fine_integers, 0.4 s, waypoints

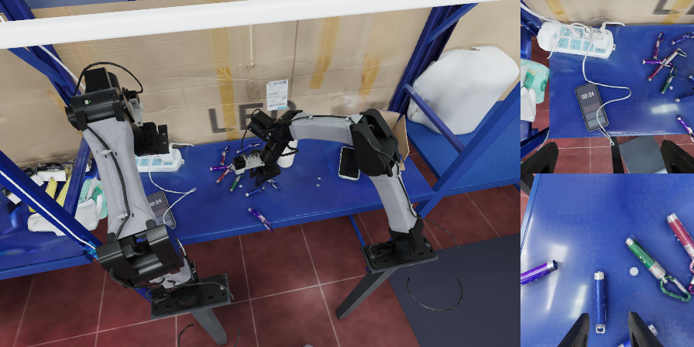R 311 70 63, -9 46 -89, 97 23 2, 36. L 273 346 310, 49 -2 -87, -2 -100 1, 92. Camera -248 159 815, 61 -12 -79, -19 -98 -1
31131,6969,6293,-16914,-21599,-4440,3649,27263,34619,30975,30249,-331,7838,9200

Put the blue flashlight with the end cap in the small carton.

29986,7020,1675,-16689,-21586,-3727,3722,27257,34612,30991,30245,-330,7845,9200
